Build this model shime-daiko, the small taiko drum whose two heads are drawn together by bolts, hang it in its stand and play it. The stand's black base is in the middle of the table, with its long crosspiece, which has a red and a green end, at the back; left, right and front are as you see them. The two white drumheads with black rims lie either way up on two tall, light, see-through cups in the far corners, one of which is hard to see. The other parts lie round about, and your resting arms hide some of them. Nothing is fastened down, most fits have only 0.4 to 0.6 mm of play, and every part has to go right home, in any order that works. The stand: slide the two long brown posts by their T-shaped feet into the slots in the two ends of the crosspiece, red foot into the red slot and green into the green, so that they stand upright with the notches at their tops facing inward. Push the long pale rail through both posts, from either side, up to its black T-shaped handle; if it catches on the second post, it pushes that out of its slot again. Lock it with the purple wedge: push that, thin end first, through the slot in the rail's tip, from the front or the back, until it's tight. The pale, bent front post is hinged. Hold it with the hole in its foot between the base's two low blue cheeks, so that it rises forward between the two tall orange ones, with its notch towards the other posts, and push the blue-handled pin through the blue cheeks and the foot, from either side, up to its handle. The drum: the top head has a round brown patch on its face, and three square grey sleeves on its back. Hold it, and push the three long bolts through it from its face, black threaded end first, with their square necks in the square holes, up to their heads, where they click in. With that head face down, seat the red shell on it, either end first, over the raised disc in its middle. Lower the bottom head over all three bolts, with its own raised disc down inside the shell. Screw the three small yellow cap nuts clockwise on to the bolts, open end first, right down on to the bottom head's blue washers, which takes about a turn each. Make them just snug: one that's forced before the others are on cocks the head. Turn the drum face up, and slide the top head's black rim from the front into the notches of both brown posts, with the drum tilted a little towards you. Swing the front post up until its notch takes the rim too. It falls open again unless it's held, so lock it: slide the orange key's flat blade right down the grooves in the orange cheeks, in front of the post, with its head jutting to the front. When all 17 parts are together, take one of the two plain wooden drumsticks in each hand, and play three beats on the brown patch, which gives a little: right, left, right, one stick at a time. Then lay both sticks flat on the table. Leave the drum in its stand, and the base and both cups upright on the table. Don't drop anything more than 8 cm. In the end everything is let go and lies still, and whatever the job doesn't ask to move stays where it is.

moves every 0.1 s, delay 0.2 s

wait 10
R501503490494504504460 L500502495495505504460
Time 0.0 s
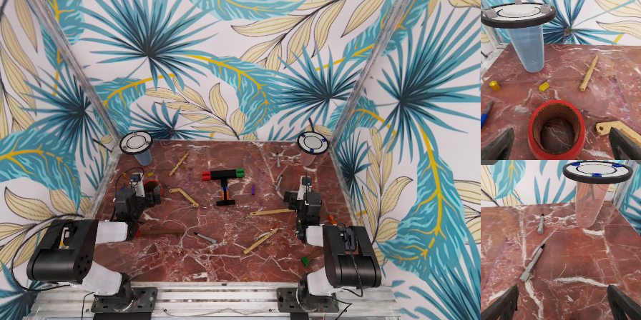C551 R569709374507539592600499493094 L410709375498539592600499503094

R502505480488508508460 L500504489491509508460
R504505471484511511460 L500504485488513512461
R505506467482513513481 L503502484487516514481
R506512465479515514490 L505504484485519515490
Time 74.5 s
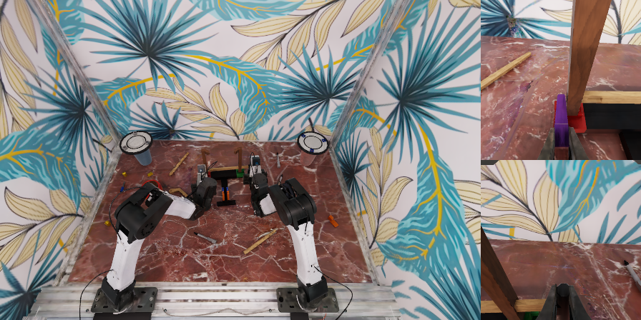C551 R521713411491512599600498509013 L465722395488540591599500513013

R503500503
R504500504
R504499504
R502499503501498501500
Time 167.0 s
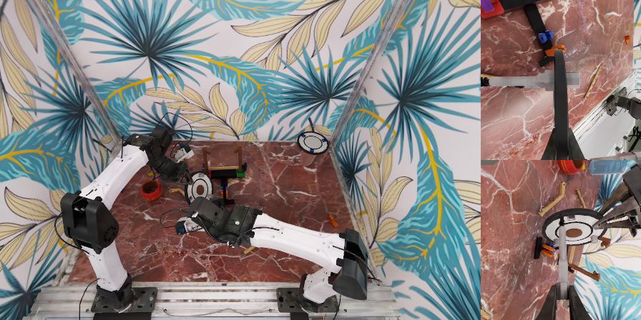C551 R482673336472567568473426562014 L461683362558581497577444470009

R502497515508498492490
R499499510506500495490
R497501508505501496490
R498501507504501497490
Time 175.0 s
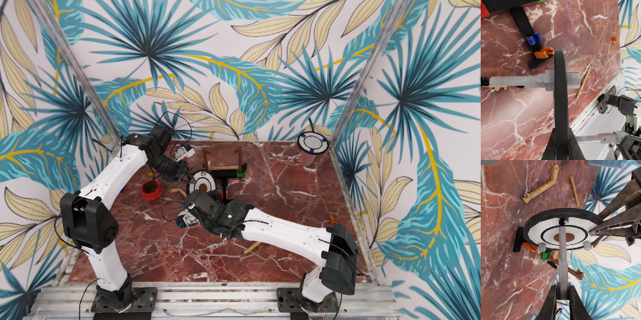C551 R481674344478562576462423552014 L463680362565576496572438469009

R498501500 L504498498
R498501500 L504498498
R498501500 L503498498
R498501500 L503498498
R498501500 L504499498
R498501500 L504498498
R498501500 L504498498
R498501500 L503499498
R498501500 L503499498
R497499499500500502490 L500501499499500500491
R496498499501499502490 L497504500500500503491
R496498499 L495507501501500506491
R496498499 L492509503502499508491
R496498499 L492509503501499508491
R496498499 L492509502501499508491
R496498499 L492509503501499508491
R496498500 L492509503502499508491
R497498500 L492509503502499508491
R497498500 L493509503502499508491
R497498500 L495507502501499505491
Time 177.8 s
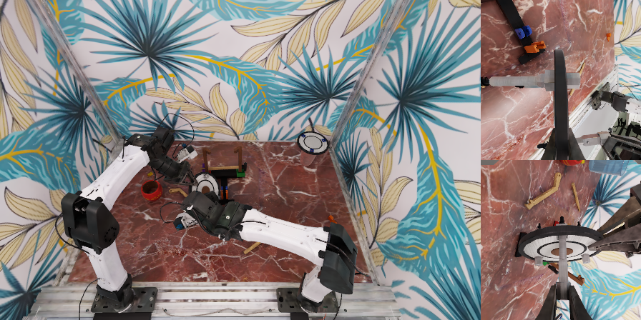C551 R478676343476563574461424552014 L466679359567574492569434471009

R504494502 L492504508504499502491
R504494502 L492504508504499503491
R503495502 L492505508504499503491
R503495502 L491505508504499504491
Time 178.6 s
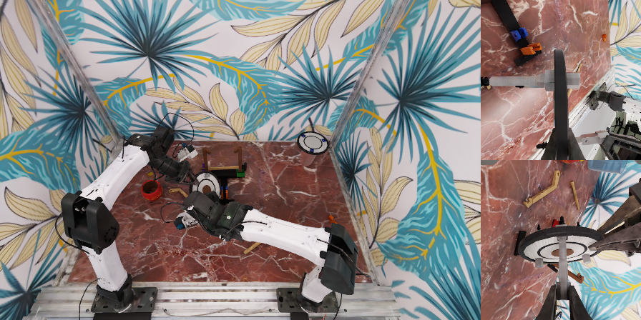C551 R479675344476562575462423551014 L467678359569572492568432471009

L495505503502500503491
L496505503502500503491
L496505503502500503491
L496504503
L497503502
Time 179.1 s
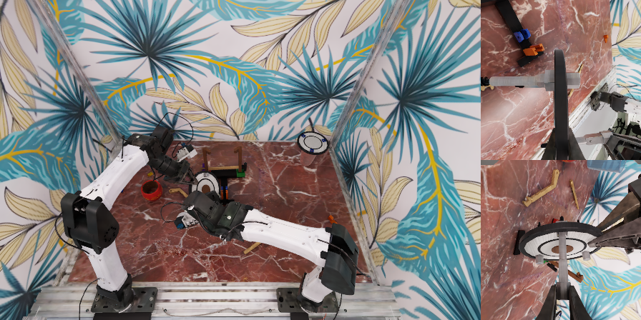C551 R479675344477562575462423551014 L466679359568573493568433471009

R495501502500501500490 L497503502
R491504503499501499490 L497503502
R488507505499502498490 L497503502
R483510506499502497490
R481514505498501496490 L506497496498501497491
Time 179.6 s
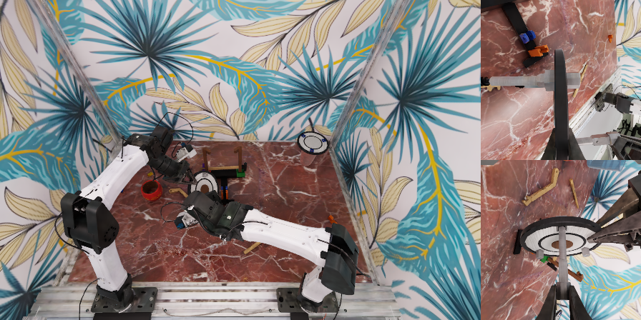C551 R479674344477562576462423551014 L464680361565576495571437469009

R481515504498501495490 L508496494496501496491
R482515504498500497490 L510495491495501495491
R483516504 L509495491495501495491
R484517504498498500490 L510494491495501495491
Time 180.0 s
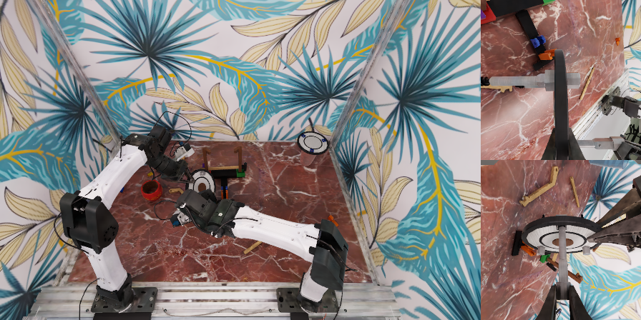C551 R476676346481562576461424552014 L462681363563578498573440468009

R482519504497497501490 L509494491495501495491
R479521505497497502490 L509495491495501495491
R475523505497496502490 L509495491495501495491
R475522504497496502490 L509495490494501495491
R477521504497496502490 L508496492495501496491
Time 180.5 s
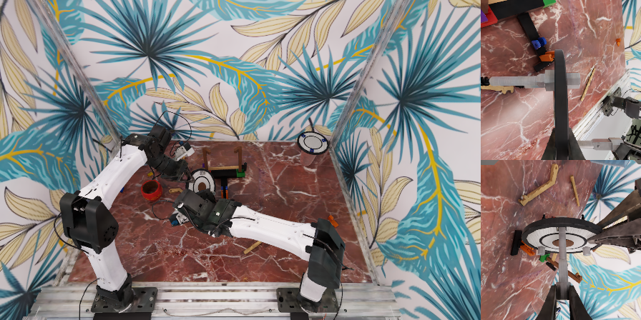C551 R475676347482562577461424552014 L463681363563577498573440467009

R480517503497496502490 L505497495497500498491
R480516503498496502490 L502498497
R479517504498496502490 L501499498
R479517505498496503490
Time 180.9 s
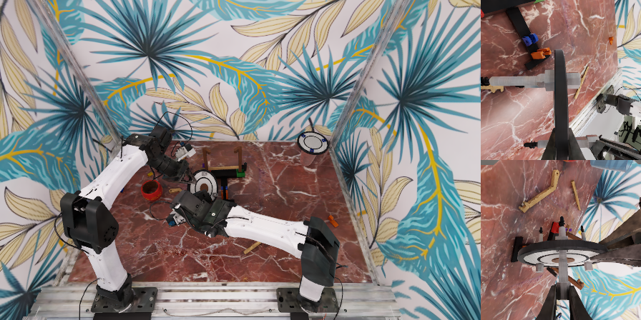C551 R473679347481562576461424552014 L465680361566575495570436469009

R480516505498496502490
R482514504498496502490
R484513504498497502490
R484512504498497502490
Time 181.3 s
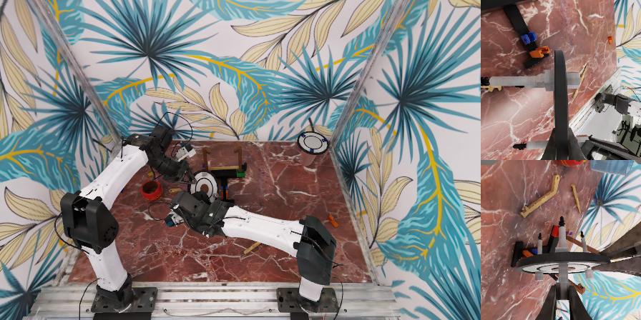C551 R471681348480562576462424552014 L465680361566575495570435470009

R485513504498497501490
R484513504498497501490
R484512504498497502490
R486511503498497501490
R493506501
R495504500
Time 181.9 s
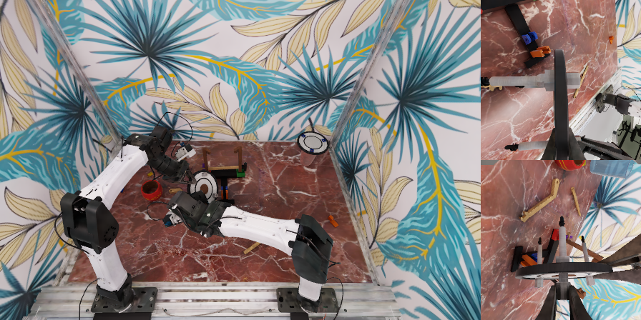C551 R468683349479562575462424552014 L464680361566575495571436470009

R496503500
R496503500 L502498500
R496503499 L502499500
R497503499 L502498500
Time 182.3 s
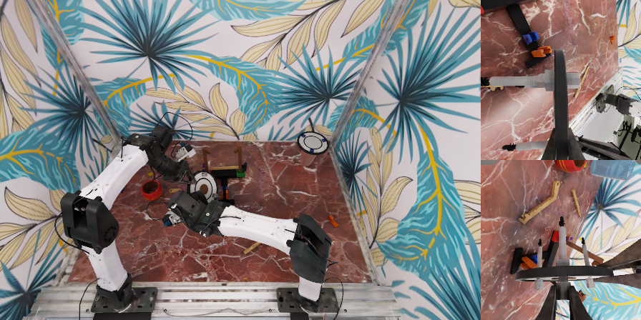C551 R468683349478563575462424552014 L464680361565575495571436470009

R495504498 L502498499
R494505497500499499490 L502498499
R493506497 L502498499
R493506496501499498490 L502498499
R495505497 L503498499
R497504497 L503497499
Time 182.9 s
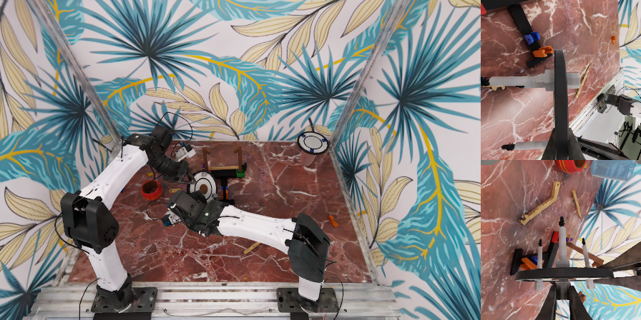C551 R467684349478563575462424552014 L464680361565576495572437470009

R499503497 L503497499
R500502496 L503497499
R500502496 L503497499
R500502497 L503497500
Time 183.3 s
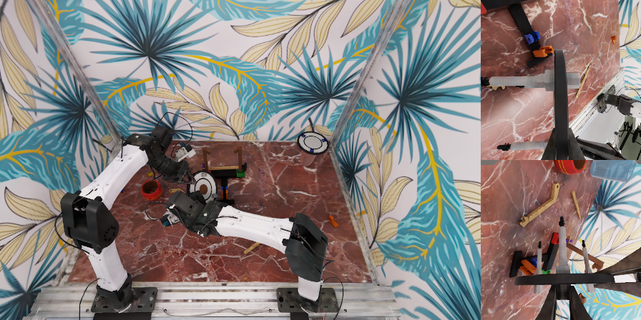C551 R466685349478562575462424552014 L464680361565576495572437470009

R500502498 L503497500
R500502498 L503497500
R500502498 L502498500
R500502498 L502498500
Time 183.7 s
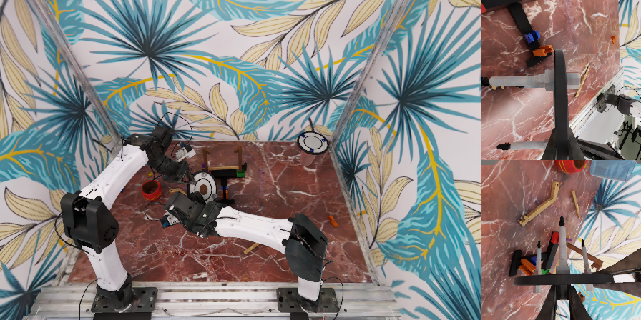C551 R466685349479562576461423551014 L464680361565576495572437470009

R500502498 L502498500
R500503498 L502498500
R500503498 L502498500
R499503498 L502498500
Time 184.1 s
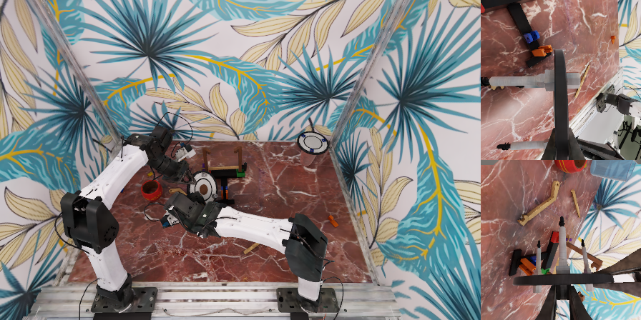C551 R466685349479562576461423551014 L464680361565576495571437470009

R500503498 L502498500
R498504498499499498490 L501499500
R497505498499498497490 L501499500
R497505498499498497490
R497505498499498498490
R503501498498500499516
R508497499497502499516
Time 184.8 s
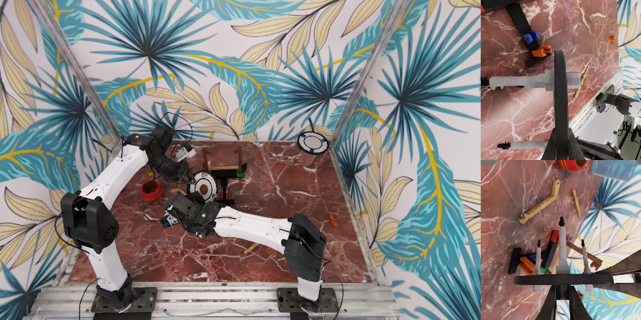C551 R466684349480562576460424551014 L464680361565576495571437470009

R508497499497502499514
R506498498497501500500
R510496494 L498502502
R514493490 L497503503
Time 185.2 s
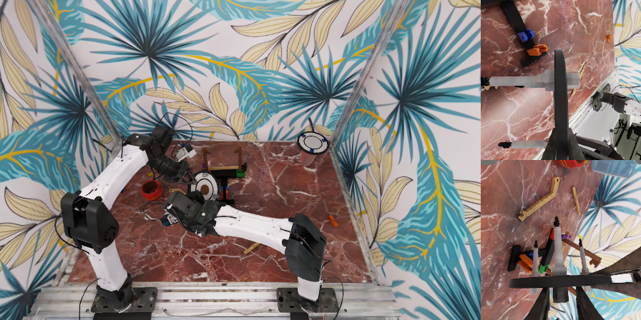C551 R467683350482562577460424551029 L465679360567574493569434471009

R518490487 L497502503
R517491488 L496503503
R517491487 L494503505502499503491
R518491488 L492505506503499504491
